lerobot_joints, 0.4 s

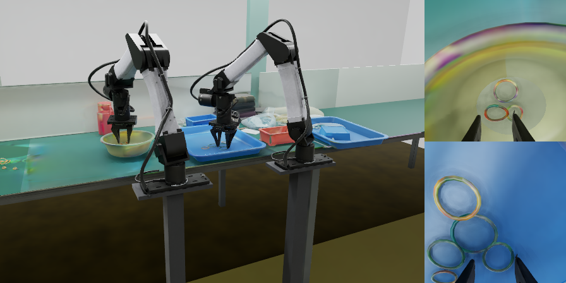R joints 35 106 66 -50 1 89, 261 -46 20, 0 0 -100, -81 -59 0, 39. L joints 14 112 79 -50 4 32, 381 312 46, 15 -2 -99, -32 -95 -3, 30. Camera -957 515 455, 88 -37 -30, -39 -92 0
{"right_j1.pos": 35.4, "right_j2.pos": 105.9, "right_j3.pos": 65.5, "right_j4.pos": -49.9, "right_j5.pos": 0.5, "right_j6.pos": 89.0, "right_grip.pos": 42, "left_j1.pos": 13.6, "left_j2.pos": 111.7, "left_j3.pos": 79.2, "left_j4.pos": -49.9, "left_j5.pos": 3.8, "left_j6.pos": 32.0, "left_grip.pos": 33}

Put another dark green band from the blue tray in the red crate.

{"right_j1.pos": 34.9, "right_j2.pos": 106.4, "right_j3.pos": 65.0, "right_j4.pos": -49.9, "right_j5.pos": 0.1, "right_j6.pos": 88.8, "right_grip.pos": 25, "left_j1.pos": 13.8, "left_j2.pos": 114.0, "left_j3.pos": 78.1, "left_j4.pos": -49.4, "left_j5.pos": 3.8, "left_j6.pos": 32.2, "left_grip.pos": 41}
